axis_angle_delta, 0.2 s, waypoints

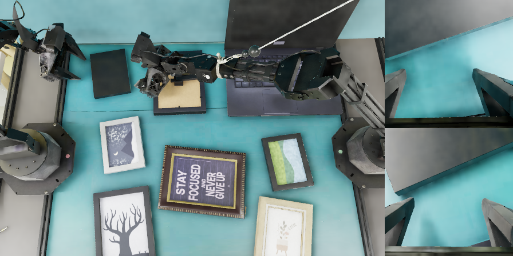R 257 190 25, 19 72 -67, 97 -26 0, 65. L 292 382 18, -9 -61 -79, -99 15 -1, 65. Camera -161 32 830, 29 0 -96, -2 -100 0

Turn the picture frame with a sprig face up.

right position: 0.1 -0.1 -2.0; rotation: -0.90 0.33 -0.28 1.4
left position: -0.3 -0.5 -0.9; rotation: 0.56 0.61 -0.55 0.9
